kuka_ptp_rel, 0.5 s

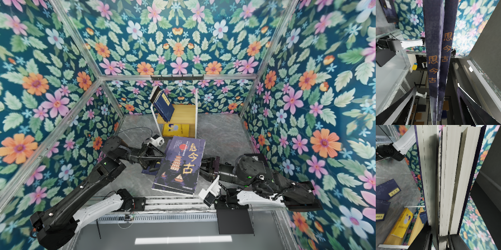R joints 81 37 64 -31 7 -86, 62 -75 431, 28 96 -8, 8 6 100, 20. L joints -39 48 55 2 65 -102, 85 44 421, -24 -97 4, 10 2 100, 77. Camera -120 -48 891, 64 -1 -77, -2 -100 0

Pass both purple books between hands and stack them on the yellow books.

R: PTP_REL {A1 -1.38, A2 -0.09, A3 -0.12, A4 0.10, A5 -1.92, A6 -0.15}
R: GRIP(0.0)
L: PTP_REL {A1 -4.28, A2 1.68, A3 0.89, A4 -0.34, A5 -4.06, A6 1.36}
L: GRIP(66.5)
